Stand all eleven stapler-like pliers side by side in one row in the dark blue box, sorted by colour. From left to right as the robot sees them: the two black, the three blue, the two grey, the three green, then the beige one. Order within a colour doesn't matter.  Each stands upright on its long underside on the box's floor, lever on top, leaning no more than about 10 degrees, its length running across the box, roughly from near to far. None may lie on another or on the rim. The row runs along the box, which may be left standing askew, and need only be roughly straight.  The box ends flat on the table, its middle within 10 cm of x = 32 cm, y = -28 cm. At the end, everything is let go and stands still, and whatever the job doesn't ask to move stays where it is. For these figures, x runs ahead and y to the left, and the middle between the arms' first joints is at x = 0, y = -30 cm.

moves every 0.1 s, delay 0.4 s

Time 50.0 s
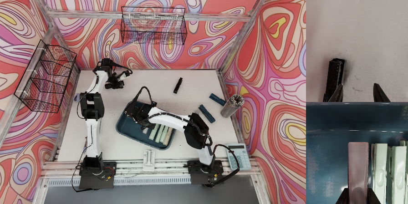C558 R502726349512594532593501463025 L450731424533589530543514411043

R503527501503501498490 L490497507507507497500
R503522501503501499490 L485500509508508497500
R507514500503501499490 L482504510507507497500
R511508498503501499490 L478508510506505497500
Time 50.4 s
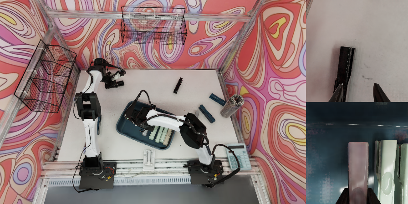C558 R501734349513594531593499463025 L441730425535588533541517411043

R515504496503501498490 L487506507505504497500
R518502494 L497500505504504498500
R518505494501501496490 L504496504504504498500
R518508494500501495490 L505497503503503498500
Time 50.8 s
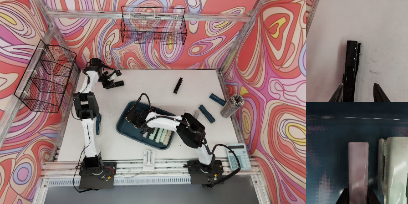C558 R502741349513594532593500464025 L436731427538585535537521409043

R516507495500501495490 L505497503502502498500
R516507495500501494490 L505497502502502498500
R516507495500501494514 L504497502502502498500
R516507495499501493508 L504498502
